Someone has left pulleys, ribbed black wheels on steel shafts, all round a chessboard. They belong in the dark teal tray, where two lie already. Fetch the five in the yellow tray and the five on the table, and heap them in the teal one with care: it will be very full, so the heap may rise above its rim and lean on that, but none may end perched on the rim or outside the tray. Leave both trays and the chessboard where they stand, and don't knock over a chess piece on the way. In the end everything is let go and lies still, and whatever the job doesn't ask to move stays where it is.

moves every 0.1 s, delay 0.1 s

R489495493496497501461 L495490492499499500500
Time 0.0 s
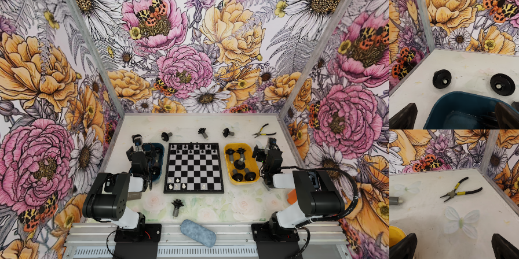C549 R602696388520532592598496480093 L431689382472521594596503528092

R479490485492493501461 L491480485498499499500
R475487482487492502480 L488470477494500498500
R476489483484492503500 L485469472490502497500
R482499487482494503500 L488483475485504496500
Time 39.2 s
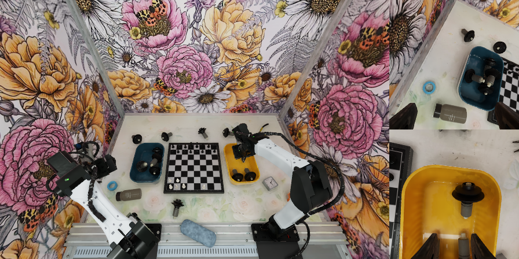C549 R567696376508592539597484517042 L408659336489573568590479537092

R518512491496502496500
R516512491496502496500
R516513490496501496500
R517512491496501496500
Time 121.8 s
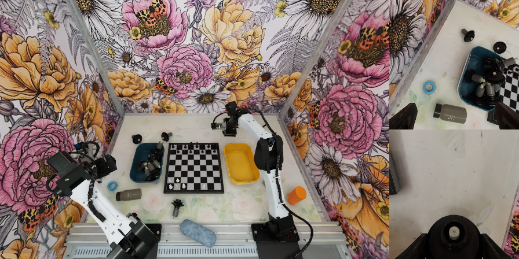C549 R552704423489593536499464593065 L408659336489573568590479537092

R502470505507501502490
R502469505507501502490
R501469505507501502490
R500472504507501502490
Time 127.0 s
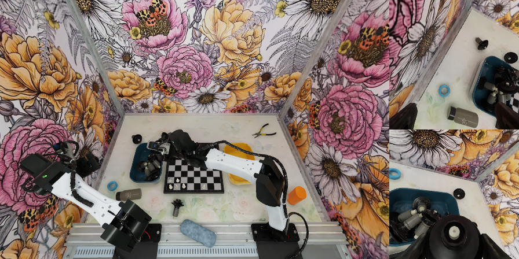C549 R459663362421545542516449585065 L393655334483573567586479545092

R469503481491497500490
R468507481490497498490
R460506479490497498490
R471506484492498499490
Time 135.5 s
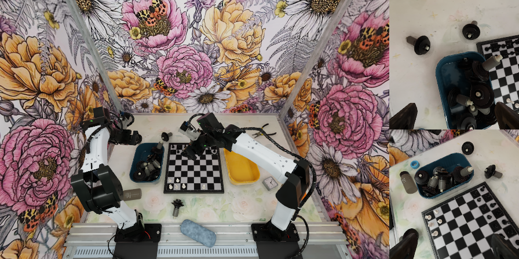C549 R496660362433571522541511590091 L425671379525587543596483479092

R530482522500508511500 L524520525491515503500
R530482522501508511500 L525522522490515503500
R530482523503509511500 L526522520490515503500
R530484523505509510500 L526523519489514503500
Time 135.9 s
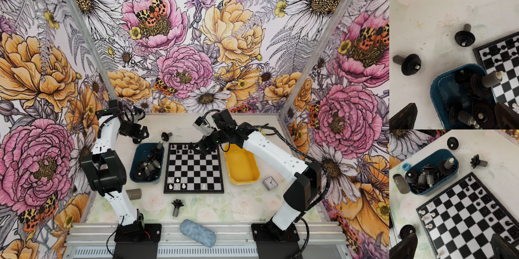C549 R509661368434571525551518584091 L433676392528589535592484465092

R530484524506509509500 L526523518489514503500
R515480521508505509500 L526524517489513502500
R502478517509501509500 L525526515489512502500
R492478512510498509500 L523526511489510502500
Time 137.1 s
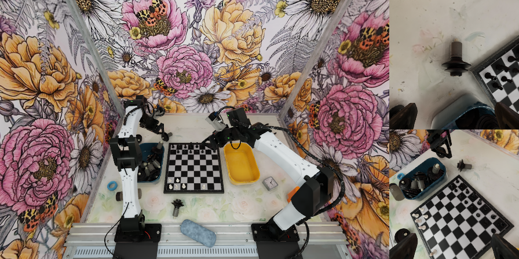C549 R519658374431565533557520579091 L448693411531593519583483447092

R499498503 L507512494495503500500
L507513495495503500500
L507514495495503500500
R500502500 L506512494495503500500
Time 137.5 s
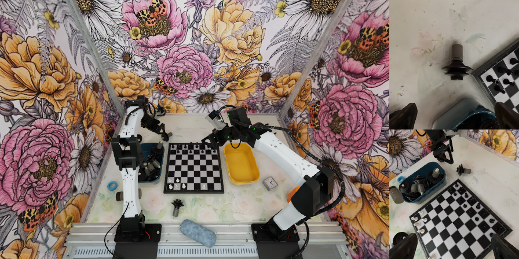C549 R518657374430563534557520580091 L449694412531593518583483447092

R500502500 L505509493496503500500
R500502500 L504506494497503500500
R500502500 L504505493497503500500
R500502500 L504505493496502500500
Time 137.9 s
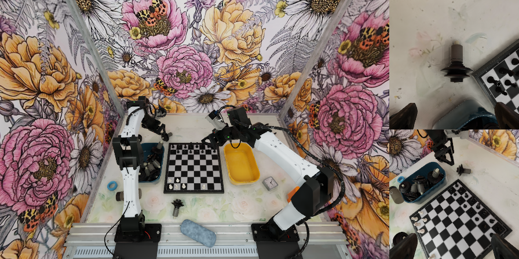C549 R518657374430563534557520580091 L449696412531593517582483446092

R500502500 L504505493496502500500
L504505493496502500500
R500502500 L503505493496501500500
L501503495
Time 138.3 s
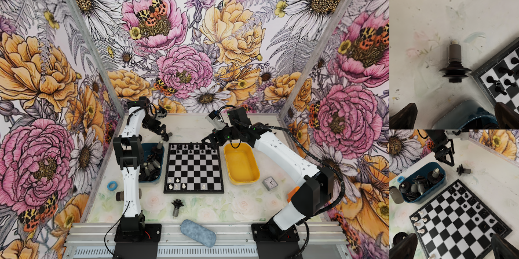C549 R518657374430563534557520580091 L450697411531594515582482445092

L500501497
hold
hold
hold
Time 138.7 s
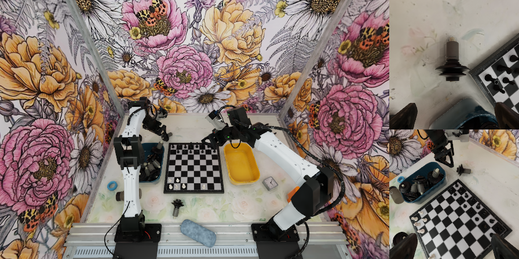C549 R518657374430563534557520580091 L450697411531594513581481445092

hold
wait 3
L504511504502500501500
L508522507
L513534511504500502500
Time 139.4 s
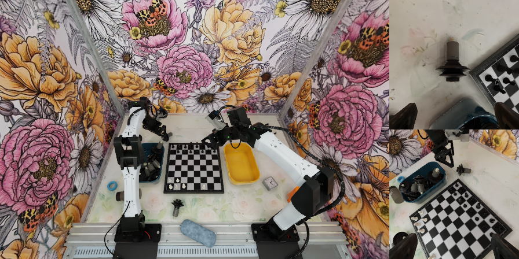C549 R518657374430563534557520580091 L451699410531594513581480445092

L515534516507499502500
L513527517509499501500
L509519519509498501500
L506515520508498500500
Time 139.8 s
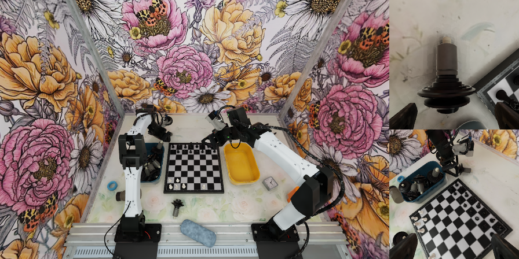C549 R518657374431563534557520580091 L456713411530595512580482443092

L504511517507498500500
L503514511504499500500
L503512505
L502509503
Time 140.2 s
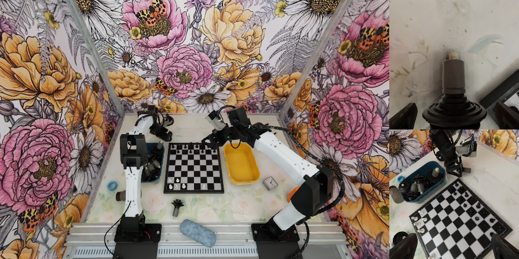C549 R518657374431563534557520580091 L456715415530594517580485442092

L501506502
L501504501
L501505501
L501505500
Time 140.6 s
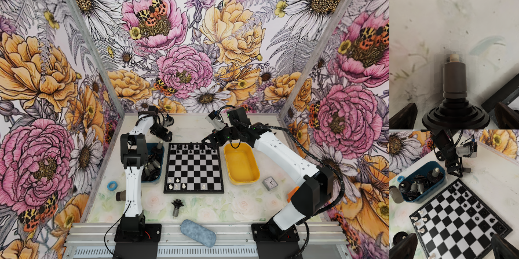C549 R518657374431563534557520580091 L457715416530594518580485442092

L501504500
L500502501
L500499502500499500460
L500498501500499500460
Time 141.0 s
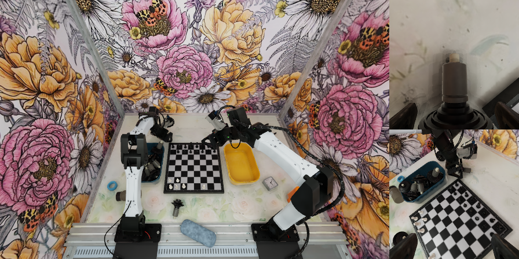C549 R518657374431563534557520580091 L457717415530594518581485443074

L500498501500499500460
L500498501500500500460
L500498501500500500460
L500498501500500500460
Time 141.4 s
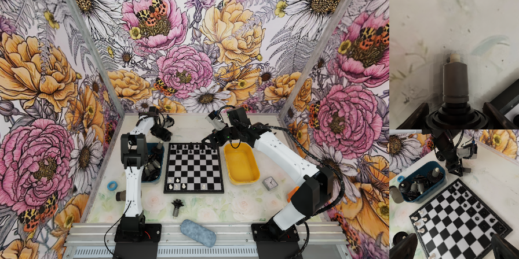C549 R518657374431563534557520580091 L457717415530594518581485443065

L498491500
L497483500
L495472498501499500490
L494463496
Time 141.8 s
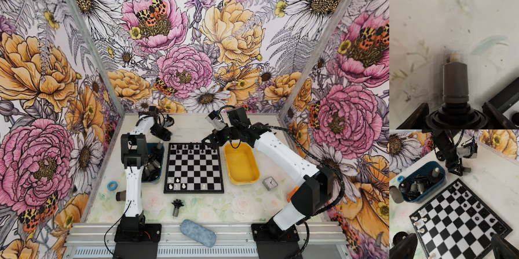C549 R518657374431563534557520580091 L457715416529594518581485444065

L493453492
L492440490
L494446492
L494457493503499499490
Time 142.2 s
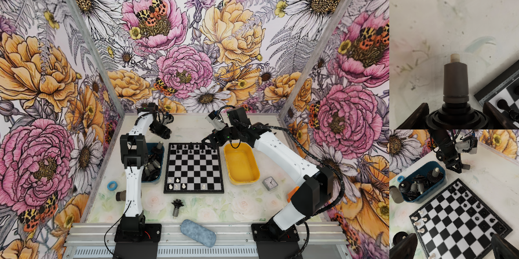C549 R518657374431563534557520580091 L457707415529594516581485444065

L494468493
L494473495503499499490
L494473497504499499490
L495473499504499499490
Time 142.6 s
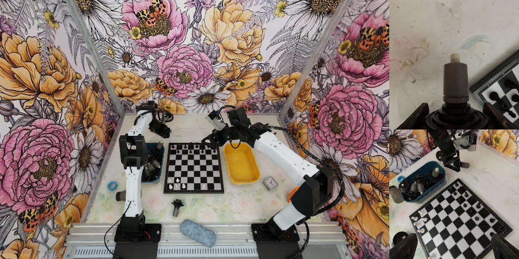C549 R518657374431563534557520580091 L456705413529595515581484444065

L495475499504499499490
L497482500504500499490
L500490501
L502498500
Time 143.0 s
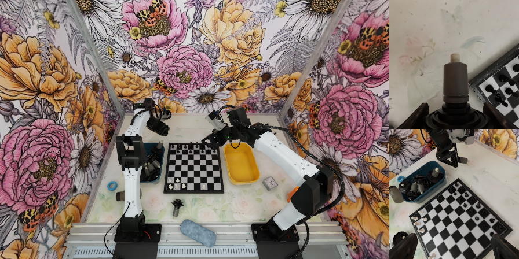C549 R518657374431563534557520580091 L454699413529594519582486445065

L503505500
L503506500
L503505501
L503504502
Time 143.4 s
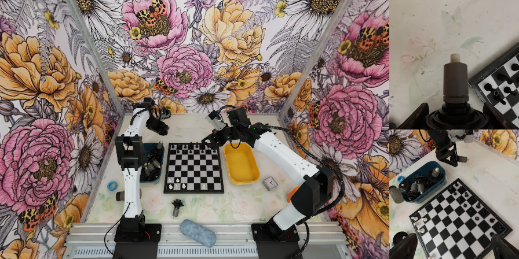C549 R518657374431563534557520580091 L454698413529594519582486445065

L502504502
L502503502
L501503501
L501503500
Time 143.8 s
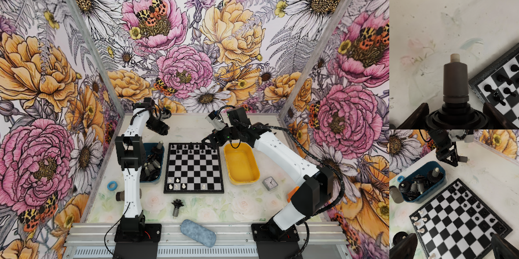C549 R518657374431563534557520580091 L455698413529594519582486445065

L501504500
L500503500
L500503500
L500502500
L500502500
L500502500
L500502500
L496489494498498500490
L492476489498496500490
L490462479494490499490
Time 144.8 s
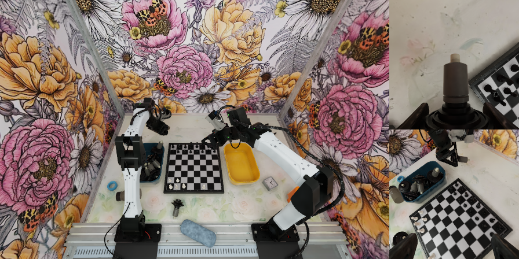C549 R518657374431564534557520580091 L455698413530594519582485444065

L487451472491483498490
L486448467489478497490
L486449464488475497490
L487455461488473496490
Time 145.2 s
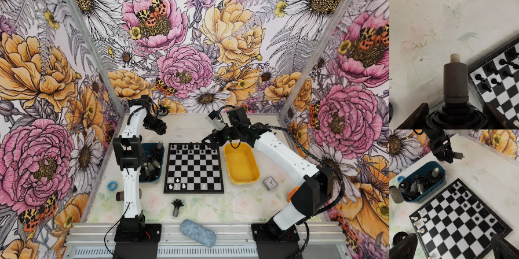C549 R518657374431563534557520580091 L452690407529594515588479456065

L487461461489471496490
L487468460489470496490
L487474460488470496490
L487478463488471496490
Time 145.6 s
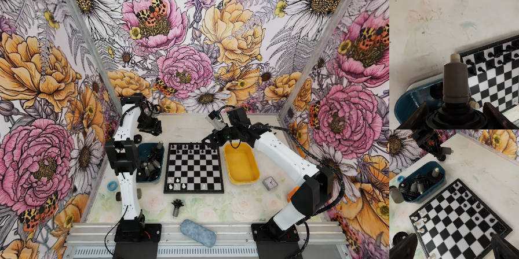C549 R518657374431563534557520580091 L449681398529595512595473482065

L487482464488471496490
L488484462488471497490
L488485461488471497490
L488486462488471497490
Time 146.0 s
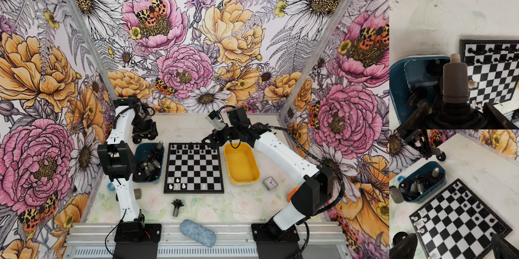C549 R518657374431563534557520580091 L445678387530595509594470513065

L488488462488471498490
L488492462487471498490
L488495462486471498490
L488497463486471498490
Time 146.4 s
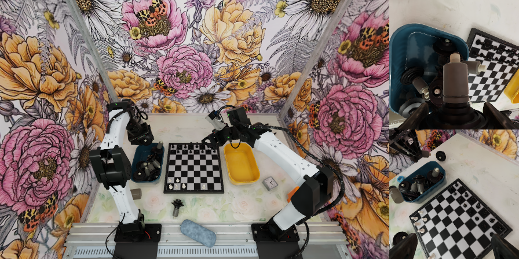C549 R518657374431563534557520580091 L442677377530595506587470540065

L488498463486471498490
L489501462485471499490
L490502462485472499490
L489506460483473500490
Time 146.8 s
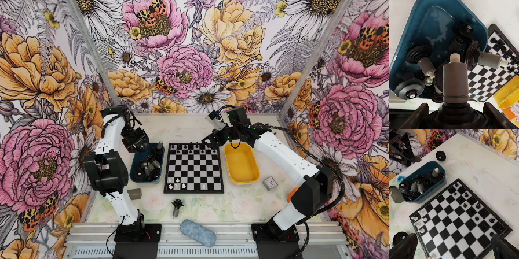C549 R518657374431563534557520580091 L439679368531595502573475564065

L487509458482473500490
L487517458484477500490
L487521461487481501490
L489521466491486502490
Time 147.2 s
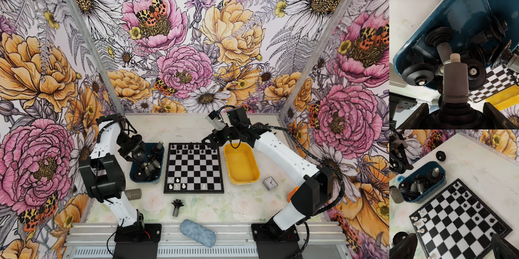C549 R518657374431563534557520580091 L435685357533594495556484581065

L491514476494490503490
L492513483496493503490
L493512487497495503490
L494513487496495503490
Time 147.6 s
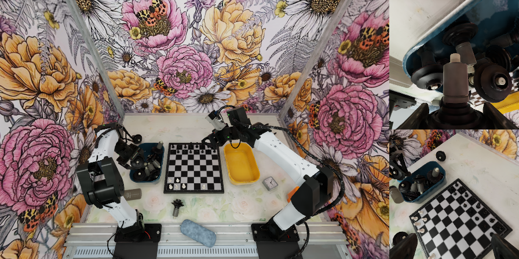C549 R518657374431563534557520580091 L434691353534594496551486585065

L495511487496496503490
L495508488497496503490
L495506488497496503490
L496505488496497503490
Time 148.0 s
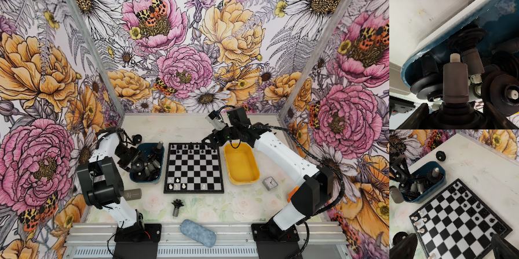C549 R518657374431563534557520580091 L434694352534594496550486585065

L498505489496498503490
L499506489496498503490
L499504488495498502490
L498502488495498502490
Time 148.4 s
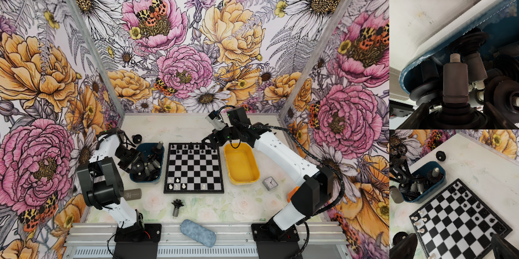C549 R518657374431563534557520580091 L433697352533594497550485585065

L498499489495498502490
L499499488495498502490
L499499488495498502490
L499499488495498502490
L499498488495499502514
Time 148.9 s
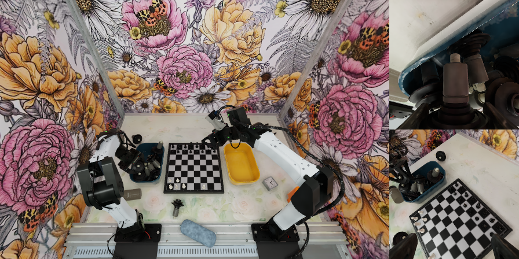C549 R518657374431563534557520580091 L433697352533594497549486586065

L500498490496499502513
L500499492496499501512
L500501495
L499502497
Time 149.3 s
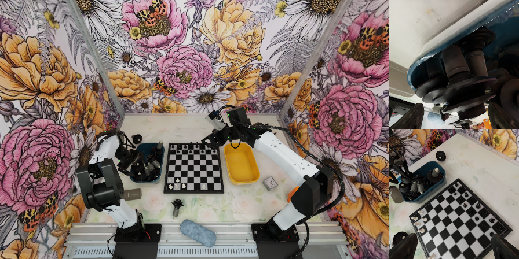C549 R518657374431563534557520580091 L433696349531595495548489587076

L500502499
L500502500
L500502501
L500502501
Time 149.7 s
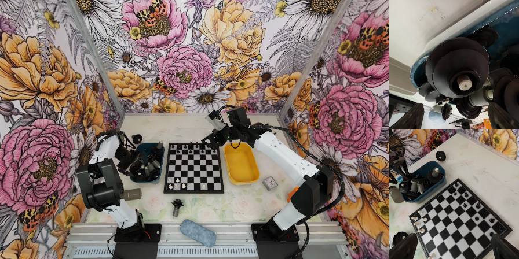C549 R518657374431563534557520580091 L433696349531595494548490587076

L500502501
L500502501
L500502501
L500502501
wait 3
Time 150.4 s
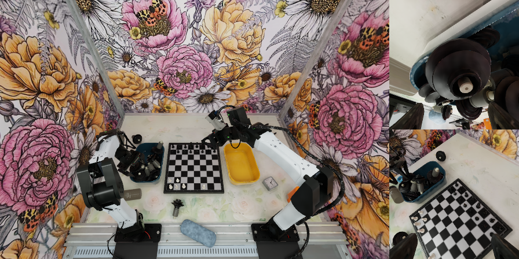C549 R518657374431563534557520580091 L433697349532595493548490587076

hold
L497490506
L494481512501499500500
L490470528503499502500
L489464538504499504500
L489471542506502509500
